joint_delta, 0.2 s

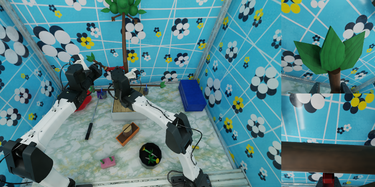R joints 44 120 113 7 37 86, 517 45 381, 99 12 -1, 0 -7 -100, 11. L joints -18 97 91 1 -3 -40, 521 146 406, 96 -26 -8, -15 -76 63, 26. Camera -65 -43 839, 65 -4 -76, -7 -100 -1

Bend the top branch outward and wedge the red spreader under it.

R500500500500500500489 L490520539485490511499
